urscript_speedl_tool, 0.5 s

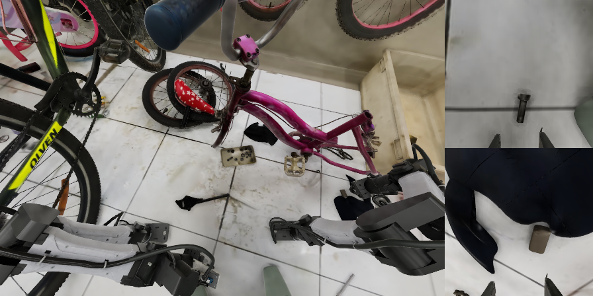R 569 641 112, 16 99 6, -95 17 -26, 37. L -61 668 -154, 52 83 -22, -28 -8 -96, 28. Camera 715, 1 91 42, 100 -1 0

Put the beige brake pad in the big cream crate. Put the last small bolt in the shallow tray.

speedl(in_tool([-0.002, 0.006, 0.023, -0.04, -0.02, 0.04]), a=5) # right
rq_move(150) # right
speedl(in_tool([0.000, 0.000, 0.000, 0.00, 0.00, 0.00]), a=5) # left
rq_move(176) # left
